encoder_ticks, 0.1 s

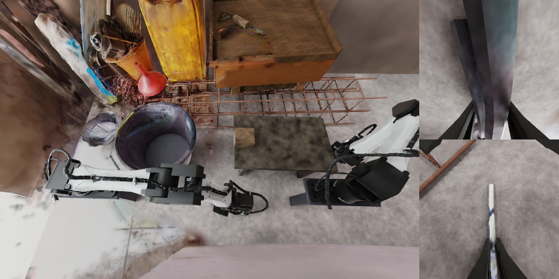R joints -46 178 64 63 2 3, 268 -679 14, 41 -46 -78, -75 -66 -1, 12. L joints -92 179 119 -31 1 16, -21 -47 21, -1 4 -100, -95 31 2, 46. Camera -88 -2 872, 43 3 -90, 3 -100 -1
1530,4076,2773,2762,2068,2079,12,996,4090,3399,1691,2060,2226,46

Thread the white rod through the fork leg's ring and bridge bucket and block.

1533,4078,2772,2753,2079,2082,0,999,4039,3389,1684,2062,2226,30
